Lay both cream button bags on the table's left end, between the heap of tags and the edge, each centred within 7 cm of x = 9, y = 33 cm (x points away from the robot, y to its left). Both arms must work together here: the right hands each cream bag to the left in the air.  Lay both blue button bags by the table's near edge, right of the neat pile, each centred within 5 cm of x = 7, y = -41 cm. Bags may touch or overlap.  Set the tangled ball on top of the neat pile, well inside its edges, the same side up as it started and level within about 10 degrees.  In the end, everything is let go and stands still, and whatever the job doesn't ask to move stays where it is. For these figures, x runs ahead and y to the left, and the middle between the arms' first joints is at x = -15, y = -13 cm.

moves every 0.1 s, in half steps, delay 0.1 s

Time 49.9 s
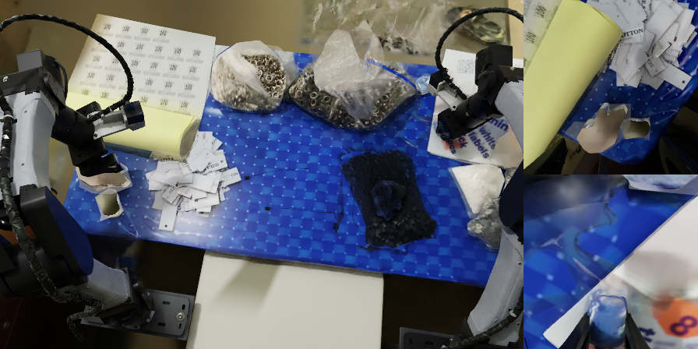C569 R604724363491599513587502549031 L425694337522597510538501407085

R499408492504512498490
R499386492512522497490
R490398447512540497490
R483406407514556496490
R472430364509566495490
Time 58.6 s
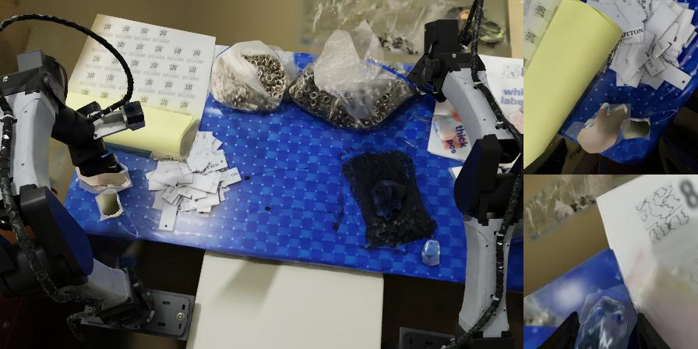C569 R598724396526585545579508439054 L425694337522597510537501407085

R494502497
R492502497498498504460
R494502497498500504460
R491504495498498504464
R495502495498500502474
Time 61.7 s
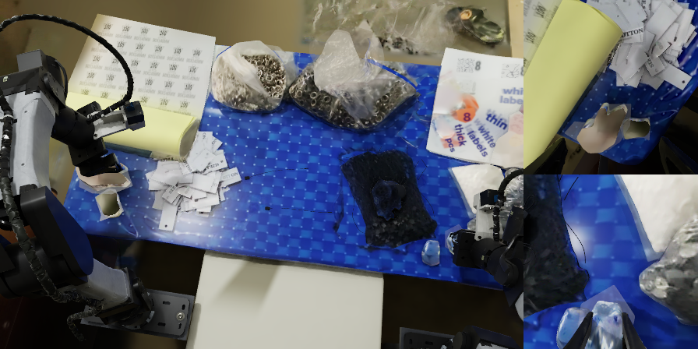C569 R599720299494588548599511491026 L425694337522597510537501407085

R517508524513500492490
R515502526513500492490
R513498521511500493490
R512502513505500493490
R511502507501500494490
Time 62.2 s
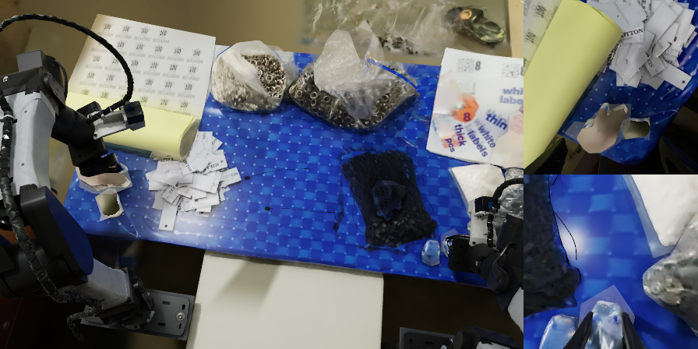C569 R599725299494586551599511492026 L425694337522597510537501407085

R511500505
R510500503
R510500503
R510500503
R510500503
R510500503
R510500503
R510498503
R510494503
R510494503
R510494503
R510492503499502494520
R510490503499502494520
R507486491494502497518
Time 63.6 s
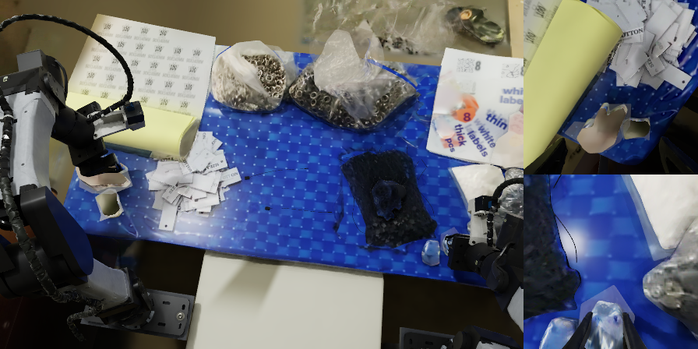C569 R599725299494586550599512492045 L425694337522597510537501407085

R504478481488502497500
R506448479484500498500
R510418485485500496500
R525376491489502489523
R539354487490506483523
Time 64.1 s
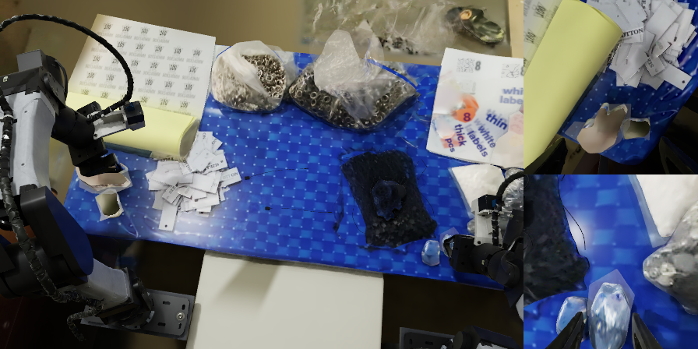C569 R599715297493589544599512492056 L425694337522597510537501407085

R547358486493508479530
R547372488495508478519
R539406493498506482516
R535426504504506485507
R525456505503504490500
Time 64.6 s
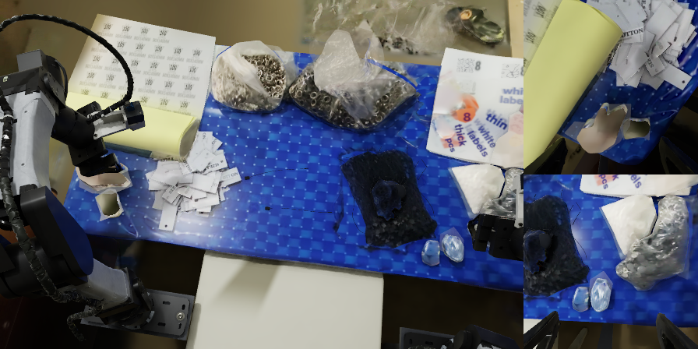C569 R605691298502589546599504488092 L425694337522597510537501407085

R519474504503502492500
R515480506503502492500
R515480508505502491500
R515478510505502491500
R515478510505502491500
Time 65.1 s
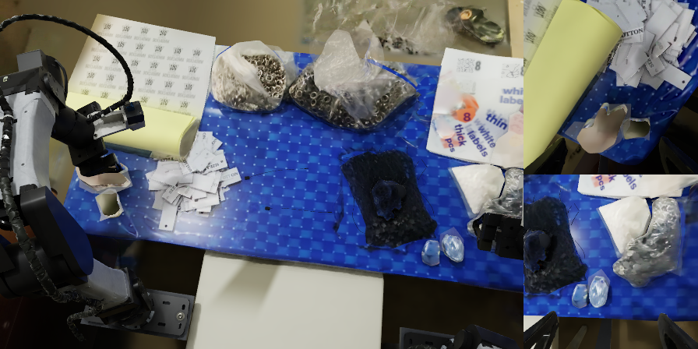C569 R606690297503590545599504487092 L425694337522597510537501407085

R513480511505502491500
R511488507503500494500
R506494503
R502496504
R502498504
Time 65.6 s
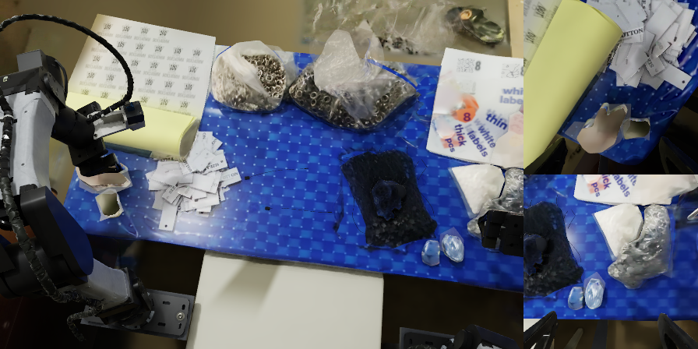C569 R608688298506589546599500487092 L425694337522597510537501407085

hold
hold
hold
hold
hold
hold
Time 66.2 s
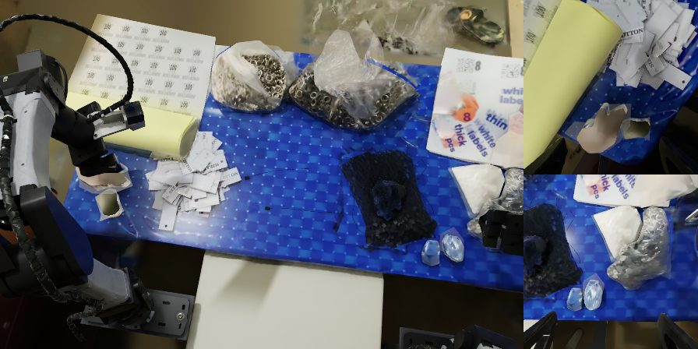C569 R608687299506588546599500487092 L425694337522597510537501407085

hold
hold
hold
hold
hold
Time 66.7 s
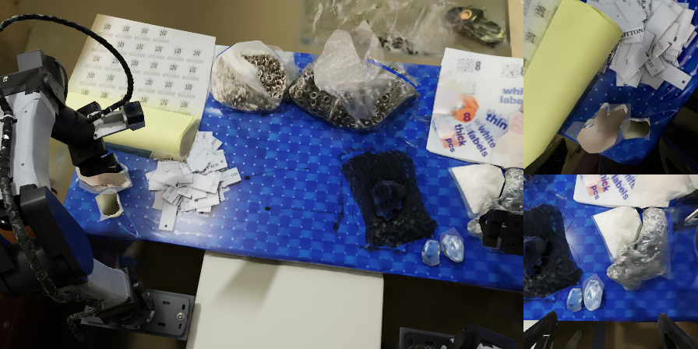C569 R608687299506588546599500487092 L425694337522597510537501407085

hold
hold
hold
hold
hold
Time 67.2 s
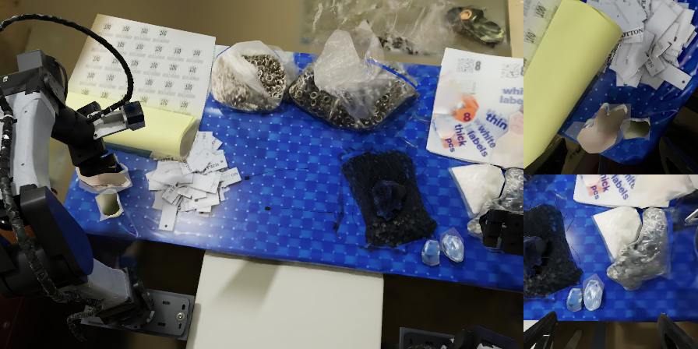C569 R608687299506588546599500487092 L425694337522597510537501407085

hold
hold
hold
hold
hold
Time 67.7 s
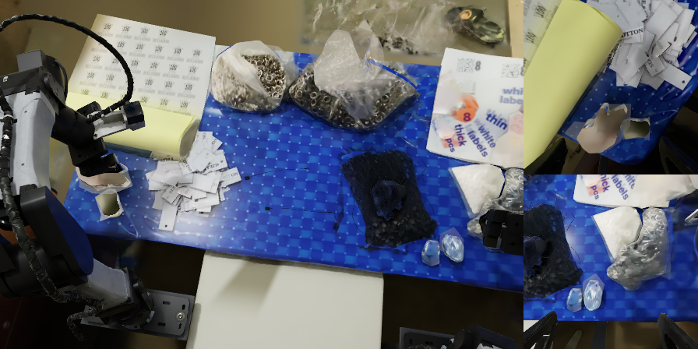C569 R608687299506588546599500487092 L425694337522597510537501407085

done
